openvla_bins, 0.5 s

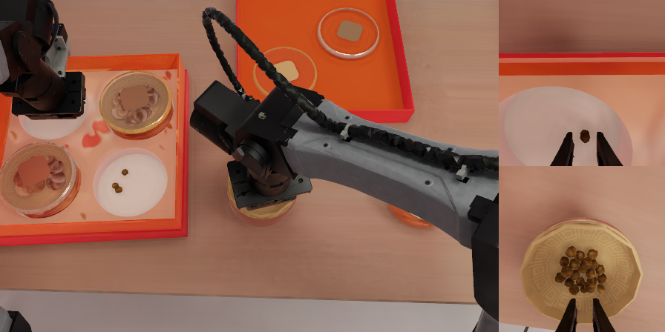R 26 40 701, 0 31 95, 97 -22 7, 17. L -297 -91 782, -1 19 98, 100 -2 2, 24. Camera 725, 0 -39 -92

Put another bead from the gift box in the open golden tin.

208 113 118 132 127 128 49 128 128 127 129 128 128 68
